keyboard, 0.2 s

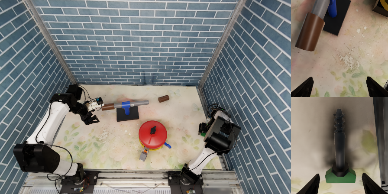R 428 876 363, -5 99 -10, 93 1 -37, 70. L -296 695 409, 37 91 21, 51 -1 -86, 86. Camera 899, 1 78 63, 100 -2 0

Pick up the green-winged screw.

-
